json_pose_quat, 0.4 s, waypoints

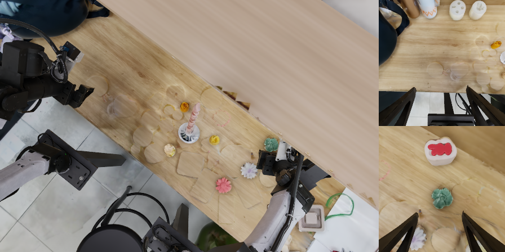R 445 -302 56, 42 25 -88, 50 -87 -1, 78. L 251 293 187, 49 2 -87, 1 -100 -2, 91. Camera 261 -98 868, 11 8 -99, 60 -80 0
{"right": {"position": [0.445, -0.302, 0.056], "rotation": [0.067, -0.936, -0.249, -0.240], "gripper": 0.078}, "left": {"position": [0.251, 0.293, 0.187], "rotation": [0.009, -0.968, -0.003, -0.252], "gripper": 0.091}}

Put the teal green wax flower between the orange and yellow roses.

{"right": {"position": [0.450, -0.301, 0.058], "rotation": [0.066, -0.936, -0.246, -0.244]}, "left": {"position": [0.250, 0.289, 0.194], "rotation": [-0.001, -0.965, 0.004, -0.263], "gripper": 0.092}}
